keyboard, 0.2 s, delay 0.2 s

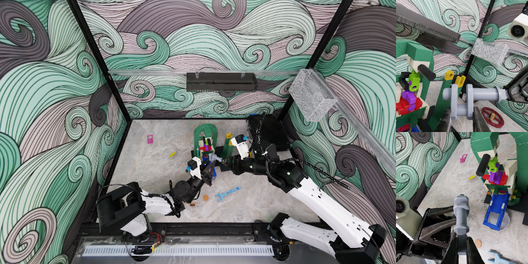R 116 605 347, -73 52 44, 68 52 52, 10. L 59 645 366, 58 -20 79, 72 -32 -62, 25. Camera 887, 0 76 64, 100 0 0

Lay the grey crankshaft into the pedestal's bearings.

R> f2 s1 x10 L> z21
